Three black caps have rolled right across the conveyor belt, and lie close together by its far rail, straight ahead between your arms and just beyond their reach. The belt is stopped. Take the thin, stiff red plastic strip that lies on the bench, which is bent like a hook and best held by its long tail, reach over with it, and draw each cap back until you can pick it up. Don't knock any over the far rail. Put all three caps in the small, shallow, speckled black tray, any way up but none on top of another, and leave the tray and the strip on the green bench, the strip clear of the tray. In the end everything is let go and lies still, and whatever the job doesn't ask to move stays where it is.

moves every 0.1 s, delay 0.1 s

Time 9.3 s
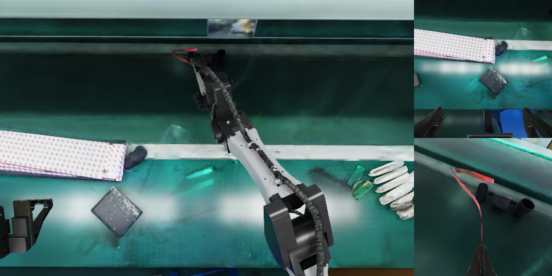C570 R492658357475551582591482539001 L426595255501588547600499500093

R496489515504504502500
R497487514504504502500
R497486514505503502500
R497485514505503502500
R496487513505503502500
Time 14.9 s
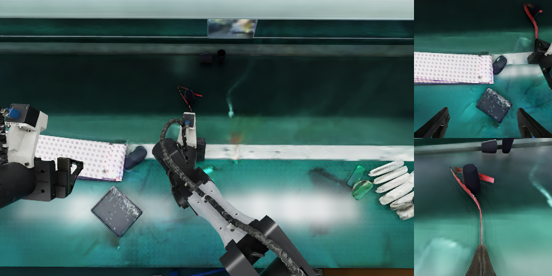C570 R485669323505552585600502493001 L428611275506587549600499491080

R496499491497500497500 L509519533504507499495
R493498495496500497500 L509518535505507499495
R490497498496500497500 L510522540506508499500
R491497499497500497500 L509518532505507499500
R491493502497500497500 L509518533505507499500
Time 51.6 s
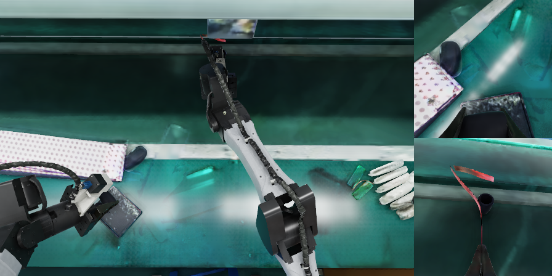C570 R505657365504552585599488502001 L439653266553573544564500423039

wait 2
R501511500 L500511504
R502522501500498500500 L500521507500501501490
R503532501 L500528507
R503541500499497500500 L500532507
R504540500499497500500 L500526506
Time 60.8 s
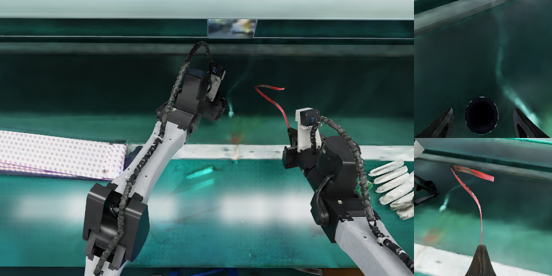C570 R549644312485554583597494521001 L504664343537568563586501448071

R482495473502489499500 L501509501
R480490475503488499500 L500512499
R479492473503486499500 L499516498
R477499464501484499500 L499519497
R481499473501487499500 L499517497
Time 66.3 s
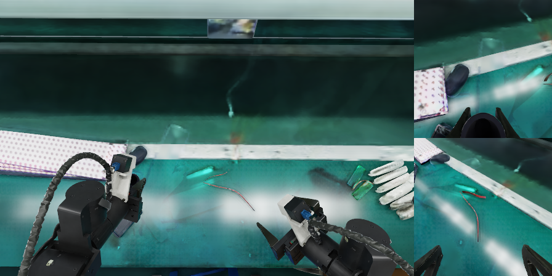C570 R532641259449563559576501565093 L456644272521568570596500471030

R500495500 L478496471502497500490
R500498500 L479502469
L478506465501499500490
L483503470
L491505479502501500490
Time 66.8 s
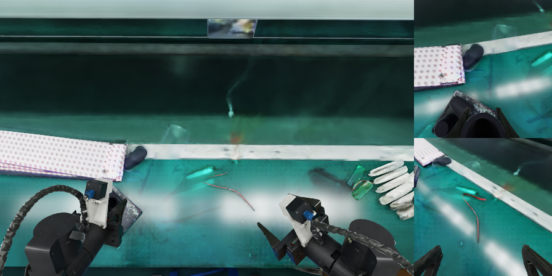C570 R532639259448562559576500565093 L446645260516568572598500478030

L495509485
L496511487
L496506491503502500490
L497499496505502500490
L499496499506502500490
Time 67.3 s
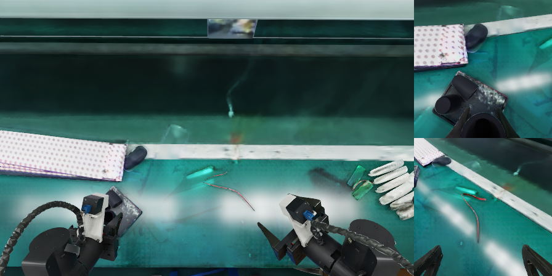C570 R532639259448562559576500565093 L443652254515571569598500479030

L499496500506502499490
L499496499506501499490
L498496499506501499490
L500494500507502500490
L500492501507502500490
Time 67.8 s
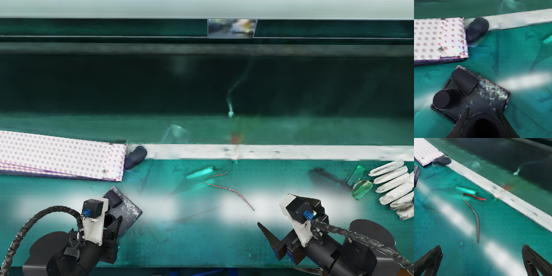C570 R532639259448562559576500565093 L442655252515571569598499479030

L501490503506502500490
L501489503506501500490
L501489503506501500490
L501489503506501500490
L501492503505501500490
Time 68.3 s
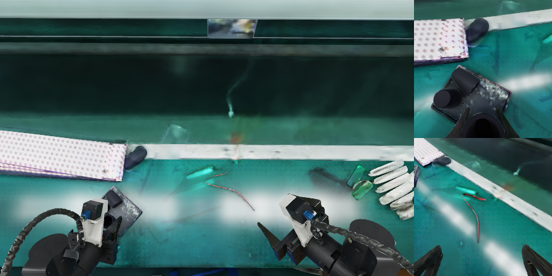C570 R532639259448562559576500565093 L442654252515569571598500479030

L500496501
hold
hold
hold
hold
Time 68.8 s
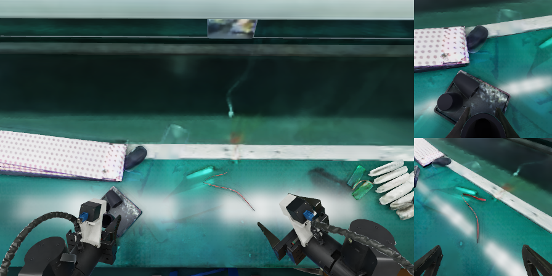C570 R532639259448561560576500565093 L442653253516567573598501478030

hold
L501510502502500499490
L502519504505500498490
L502524504504500498490
L501520506505499499490
L501508511507499499490
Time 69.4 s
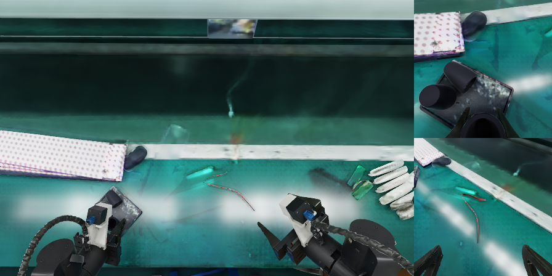C570 R532639259448561560576500565093 L442661251517567572597500477030

L500504512507499499490
L500502510506499499490
L500501508504499499490
L500502505
L501503502
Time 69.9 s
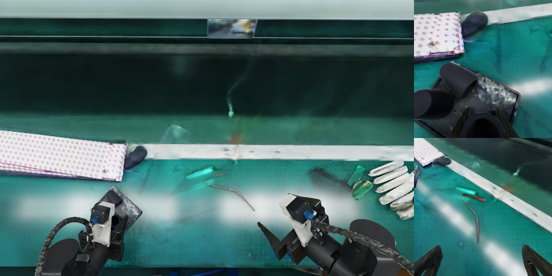C570 R532639259448561560576500565093 L442664253517563576597501477030

L501503501500499499507
L500503500
L500504500499499499514
L501504499499499499509
L501504499
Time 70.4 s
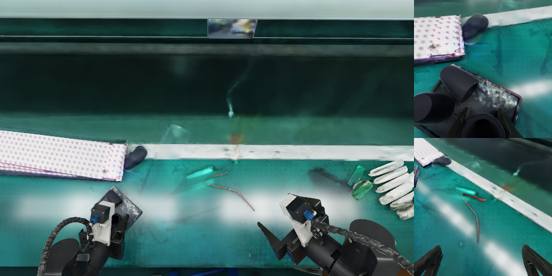C570 R532639259448561560576500565093 L442664254517562577597502477038

L500503498
L500496498
L500489498
L500476498
L500464501
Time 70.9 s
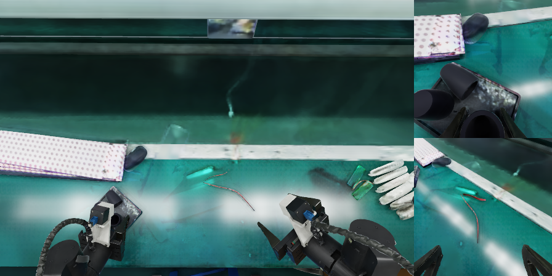C570 R532639259448561560576500565093 L442664253517562577598501478039

L498454502499500501506
L496453499497500501506
L485454494494500501531
L475454492494500500528
L464455492494501501535
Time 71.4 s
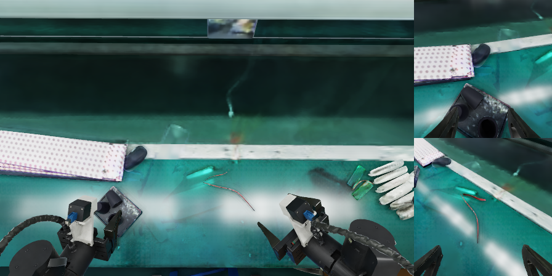C570 R532639259448561560576500565093 L441646256516559579598502479058

L462457491495505500521
L479473491495507500511
L498488492497509500500
L514499492497510499500
L512498494499508499500
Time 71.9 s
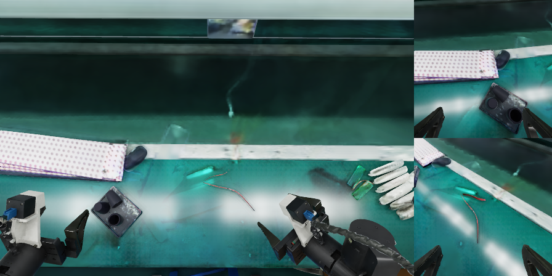C570 R532639259448561560576500565093 L425631254511562577599501485092

L508495497500506500500
L506494499501504501500
L504493500501503501500
L502492501
L500492501
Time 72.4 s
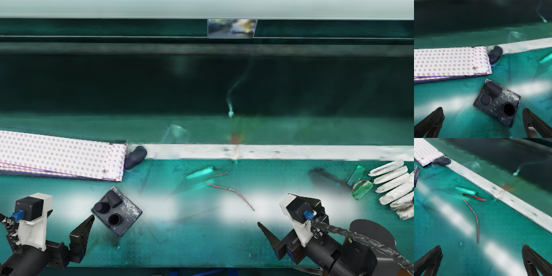C570 R532639259448561560576500565093 L427632253516564575598500479092

L500495501
hold
hold
hold
hold
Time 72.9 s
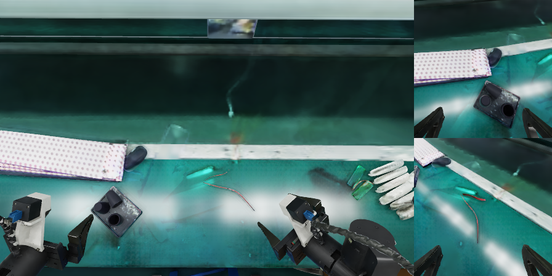C570 R532639259448561560576500565093 L427631253517563576598500478092

hold
hold
hold
hold
hold
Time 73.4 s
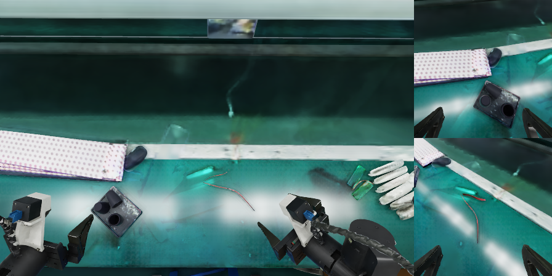C570 R532639259448561560576500565093 L427631253517563576598500478092

hold
hold
hold
hold
hold
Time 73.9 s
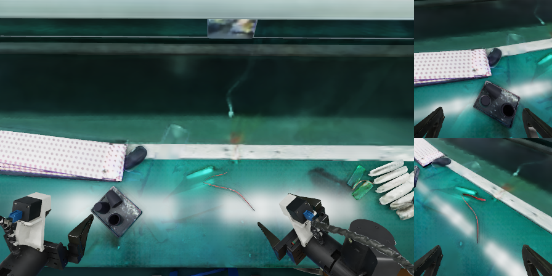C570 R532639259448561560576500565093 L427631253517563576598500478092

done
